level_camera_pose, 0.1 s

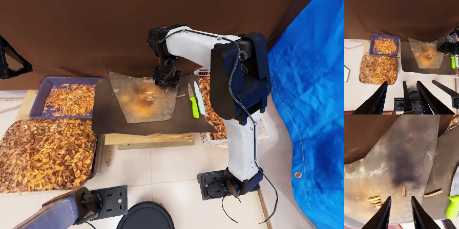R 11 508 352, -2 100 1, 99 2 -15, 41. L -292 220 182, -5 87 49, 99 -1 12, 61. Camera 549, 7 91 40, 100 -7 0
R503627338498600501599502485041 L427555295495587549599499512061

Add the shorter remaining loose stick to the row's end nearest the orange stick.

R504630338499600500599501486040 L427555295495587549599499512062
